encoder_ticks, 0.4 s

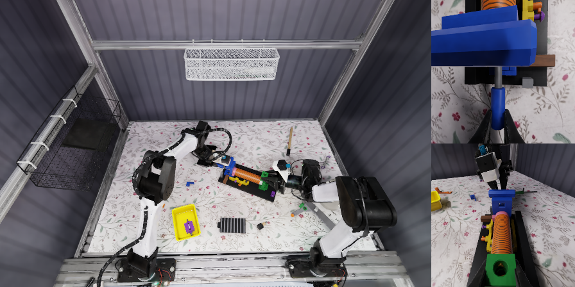R joints -2 96 28 33 -63 -32, 327 -161 92, 40 88 -25, 91 -42 0, 28. L joints -22 128 103 -51 27 92, 419 48 55, 2 -49 -87, -88 40 -25, 15. Camera -123 62 872, 63 -1 -78, -2 -100 0
2030,3145,2372,2425,1330,1681,28,1792,3503,3220,1472,2360,3093,15

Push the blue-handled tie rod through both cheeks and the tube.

2030,3145,2372,2425,1330,1681,0,1764,3506,3211,1500,2399,3070,13
